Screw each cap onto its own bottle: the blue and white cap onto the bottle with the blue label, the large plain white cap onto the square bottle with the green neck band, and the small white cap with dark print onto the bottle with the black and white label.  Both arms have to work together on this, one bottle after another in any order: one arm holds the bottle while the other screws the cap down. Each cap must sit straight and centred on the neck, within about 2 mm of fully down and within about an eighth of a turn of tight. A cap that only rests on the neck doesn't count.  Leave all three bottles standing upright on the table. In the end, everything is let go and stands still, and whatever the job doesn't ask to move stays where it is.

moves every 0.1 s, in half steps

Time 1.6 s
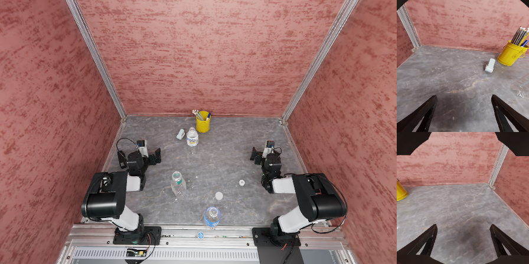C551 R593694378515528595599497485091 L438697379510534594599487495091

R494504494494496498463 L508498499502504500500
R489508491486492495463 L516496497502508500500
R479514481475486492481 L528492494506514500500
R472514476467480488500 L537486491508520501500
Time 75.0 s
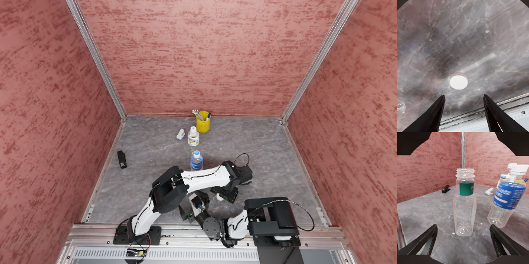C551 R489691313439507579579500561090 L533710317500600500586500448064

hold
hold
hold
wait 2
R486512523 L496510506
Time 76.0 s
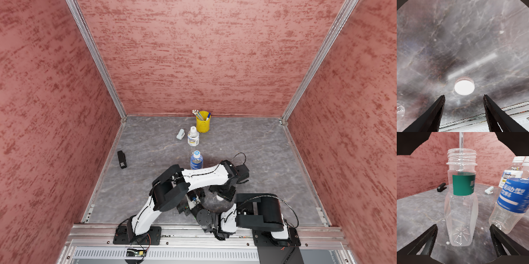C551 R484696321441509580581498559090 L530713319498600499587501450064

R475508518498496504500 L504522504
R478512522 L504522504
R481512519 L504522502
R485510513 L504520502
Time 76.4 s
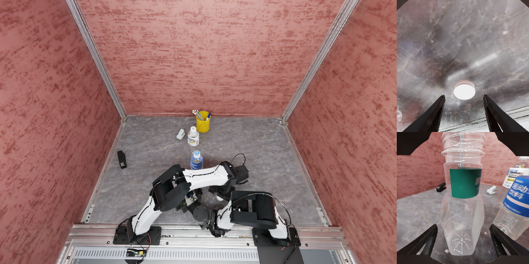C551 R481698324441509580580499560090 L531715319499600499587501450064

R485506511 L502518502
R487504511 L502516502
R489504511 L502516502
R489504511 L502516502
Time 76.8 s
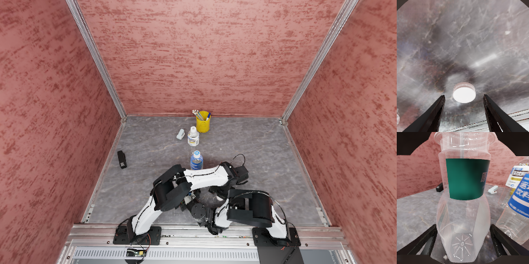C551 R479700327440510580580499560090 L531717319499600499587500450064

R490504507 L500514502
R494500502 L500512502
R496498500 L500510502
R498496500 L500510502
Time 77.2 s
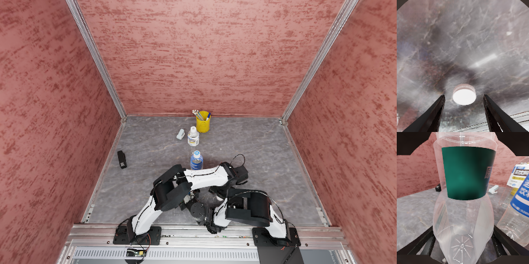C551 R478700328440510580580499560090 L531718320499600499587500450064

R498496500 L500510500
R498496500 L500508500
L500506500
hold
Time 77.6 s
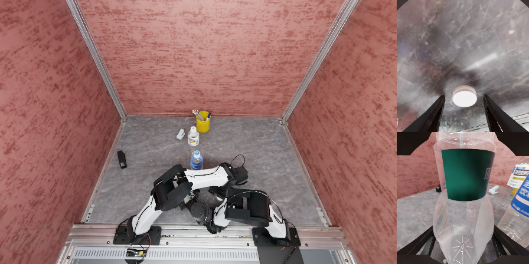C551 R478700328440509580580499560090 L531719320499600499586500449064

hold
hold
hold
hold
hold
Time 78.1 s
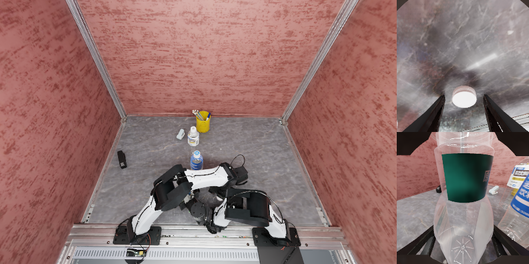C551 R478700328440508580580500560090 L531719320500600499586500448064

R500500500498500500490 L500502500
R500502500498500500490 L500504500
R500500500498500500494 L500504500
R502500500
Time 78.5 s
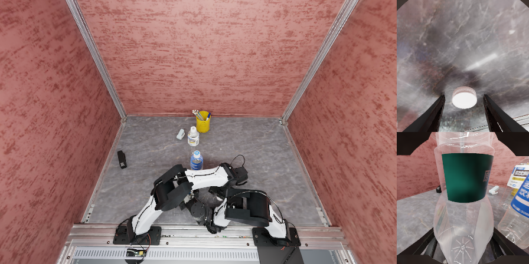C551 R478700328440508579580500560081 L531719320499600499586500448064

R500500500500500500460 L500502500500500500460
R502500500500500500460 L500500500500500498460
R502500500500500500460 L500500500500500500460
R502500500500500500460 L500500500500500500462
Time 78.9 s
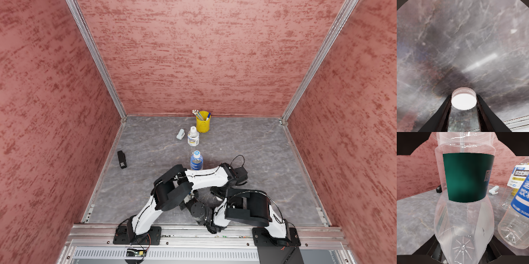C551 R478700328440508579580500560057 L531719319499600499586500448039

R502500500500500500460 L500498500500500500462
R502500500500500500460 L500498500500500500462
R502488500 L500474500
R502476500 L500448500
R508472493502502496490 L496420500500488496490
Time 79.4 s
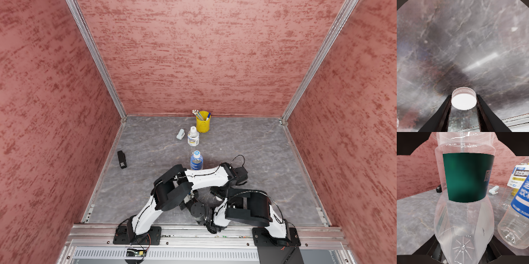C551 R478700328440509579580499560057 L530718319498600499586501449039

R513470487504504494490 L494396500499478492490
R517470485504506494490 L488390499499470490490
R527478482505508492490 L484378499497462486490
R530484476507510489490 L482374497497454484490
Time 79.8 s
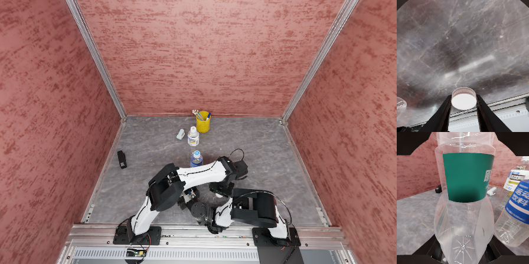C551 R479697327441510580581498559057 L529708320500600497591499458039

R527486480507508489490 L484402495497462488490
R529484482507510489490 L481404493497460488490
R533482484509512489490 L477404490495456488490
R539482479509512487490 L471392492495450484490
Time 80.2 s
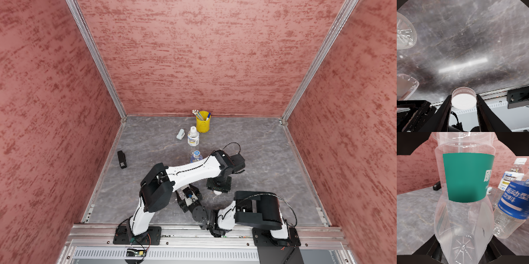C551 R483697324445511583582491556057 L525696319504600495597495478039

R540486477509512487490 L470382494495446482490
R543488481509514485490 L467380492497444480490
R545488485509514485490 L465386490495444482490
R547490487509514485490 L461394489493444482490
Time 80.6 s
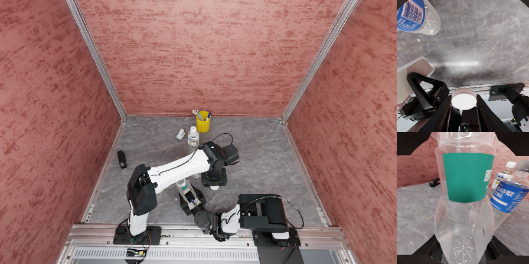C551 R488696321449512585584484552057 L520682320513599495599487504039

R549490488509514483490 L459398489493444482490
R551492490507512483490 L457402489493444482490
R554492492507512483490 L455402487495444482490
R558492496505510486490 L455406487495444480490
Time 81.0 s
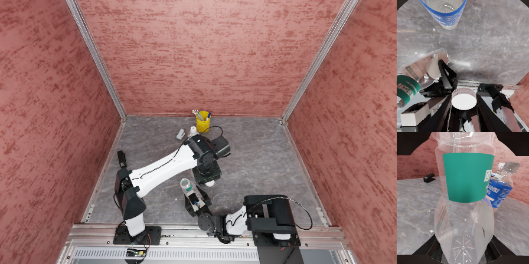C551 R495696320454514587584476548057 L514671319520598496594482530039

R558494498505510486490 L453410487495444480490
R558492500503508486490 L449418486493444480490
R552492500503508488490 L449430486493448482490
R540492501503506492490 L461448487495460486490
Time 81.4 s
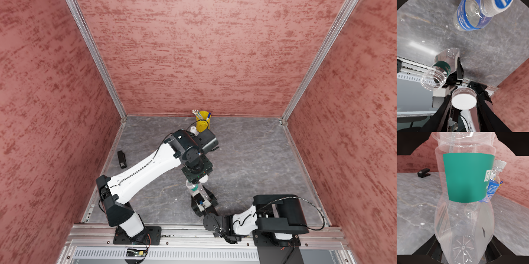C551 R502696320456516589584471546057 L507660319528596500581476554039

R538494501501506492490 L463468485493464488490
R538496503501504492490 L465480486493466490490
R540492503502504494490 L465484488493466490490
R530494502502504496490 L477478492497474490490
